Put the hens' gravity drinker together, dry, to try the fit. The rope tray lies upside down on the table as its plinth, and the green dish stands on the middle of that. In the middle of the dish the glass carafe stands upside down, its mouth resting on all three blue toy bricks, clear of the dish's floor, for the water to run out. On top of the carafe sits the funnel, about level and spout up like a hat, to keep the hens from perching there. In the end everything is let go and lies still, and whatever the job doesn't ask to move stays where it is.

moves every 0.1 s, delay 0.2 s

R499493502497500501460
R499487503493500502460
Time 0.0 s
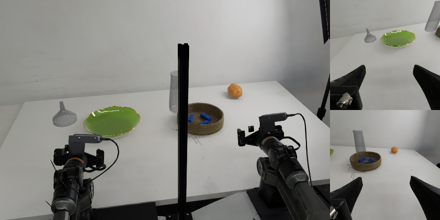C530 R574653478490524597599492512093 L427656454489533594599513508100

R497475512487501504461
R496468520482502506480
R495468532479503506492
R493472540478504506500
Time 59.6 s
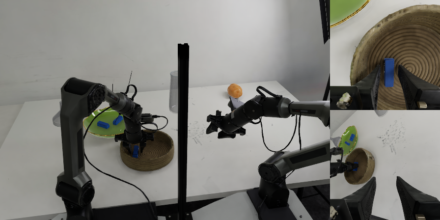C530 R539655475455574550588548508042 L467684489500596528600500500035

L500500500501500500495
hold
hold
hold
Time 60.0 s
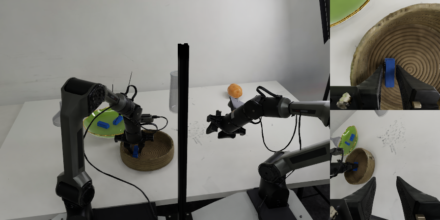C530 R539655475455574550588548508042 L466685489500596528600500500026

L501499500500500499482
L500499500500500500482
L500500500500500500491
L500500500500500500491
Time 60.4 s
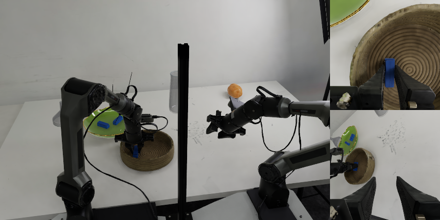C530 R539655475455574550588548508042 L467685489500596528600500500018

L500500500500500500491
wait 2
L500489500
L500478500
L499458501
L499442502500499500490
L497441508500496500490
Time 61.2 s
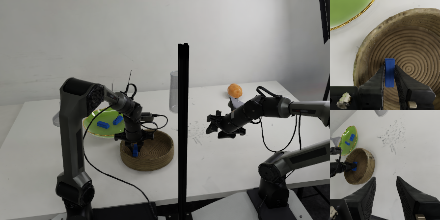C530 R539655475455574550588548508042 L467680490499596529600501500018

L494447513499494499490
L490461522499491499490
L486470529499488499490
L489484523498490500490
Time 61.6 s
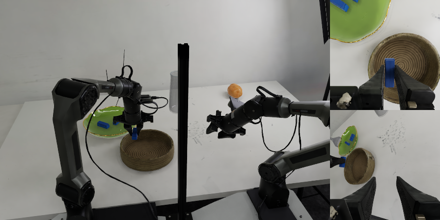C530 R539655475455574550588548508042 L465660496498595530600500507018

L488496525497489500490
L485502530497487500490
L483503534498485500490
L479505535499484499490
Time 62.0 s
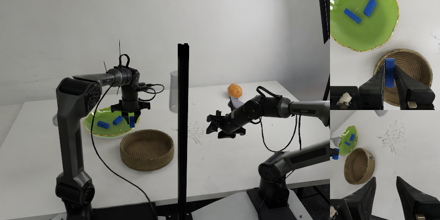C530 R539655475455574550588548508042 L462658504495596529599500517018

L477507534499484499490
L474509535499484500490
L481506523499488500490
L479510521499489501490
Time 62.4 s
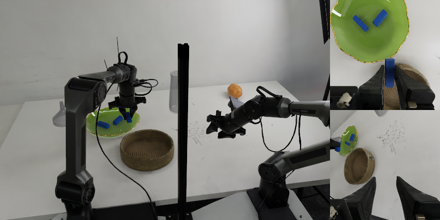C530 R539655475455574550588548508042 L456661516492596527594499533018

L475514522499488501490
L473516524499487501490
L473523522499487501490
L477527519500489501490
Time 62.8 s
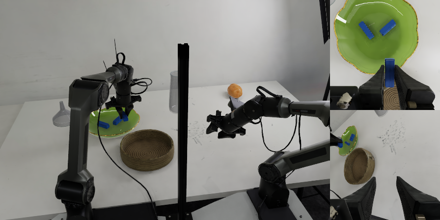C530 R539655475455574550588548508042 L450665524488596526590499544018

L481527516500491500490
L487524514501494500490
L492520511502496500490
L495516508502498500490
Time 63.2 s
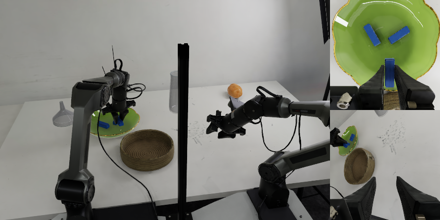C530 R539655475455574550588548508042 L444675528485596522585501553018

L495514505
L495513503
L494512503
L494511503
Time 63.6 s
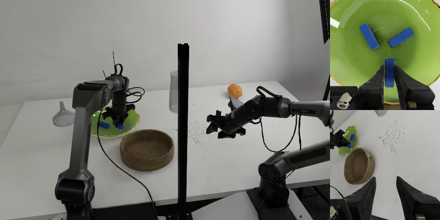C530 R539655475455574550588548508042 L444680530485596524584500554018

L494510502500498501490
L494510502
L495509502
L495506501
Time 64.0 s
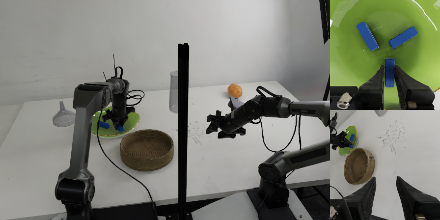C530 R539655475455574550588548508042 L444683530485596524584500554018

L495503501
L496502501
L495502501
L496501501
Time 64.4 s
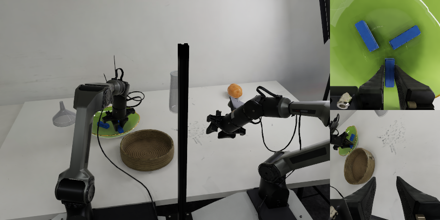C530 R539655475455574550588548508042 L443684530485596524584500554018

L496501501
L497501500
hold
hold
hold
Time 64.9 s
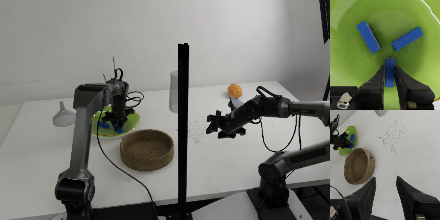C530 R539655475455574550588548508042 L442685530484596523583500555018

hold
L500500500500500500519
L500500500500500500519
L500500500500500500512
hold
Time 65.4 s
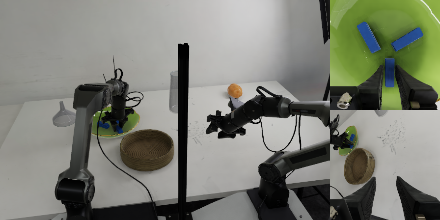C530 R539655475455574550588548508042 L442685530484596523583500555035

hold
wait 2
R496492501501498500540
R492485501503495500540
R484469501507490500540 L501489500
